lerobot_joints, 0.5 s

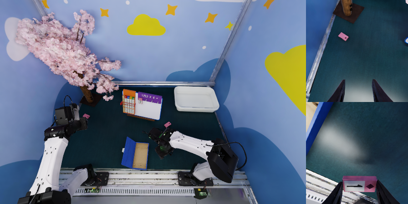R joints 54 81 51 -59 0 19, 134 -127 63, 1 0 -100, 56 -83 0, 50. L joints 12 55 55 -49 1 1, 264 362 211, 64 13 -75, 19 -98 0, 42. Camera -135 -51 894, 63 -1 -78, 0 -100 1
{"right_j1.pos": 53.8, "right_j2.pos": 81.4, "right_j3.pos": 50.6, "right_j4.pos": -58.5, "right_j5.pos": 0.4, "right_j6.pos": 18.9, "right_grip.pos": 52, "left_j1.pos": 12.1, "left_j2.pos": 54.7, "left_j3.pos": 54.7, "left_j4.pos": -49.4, "left_j5.pos": 0.8, "left_j6.pos": 0.8, "left_grip.pos": 44}

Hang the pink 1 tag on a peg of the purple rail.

{"right_j1.pos": 55.0, "right_j2.pos": 82.8, "right_j3.pos": 56.4, "right_j4.pos": -56.6, "right_j5.pos": 16.1, "right_j6.pos": 7.5, "right_grip.pos": 10, "left_j1.pos": 12.1, "left_j2.pos": 54.7, "left_j3.pos": 54.7, "left_j4.pos": -49.4, "left_j5.pos": 0.8, "left_j6.pos": 0.8, "left_grip.pos": 44}
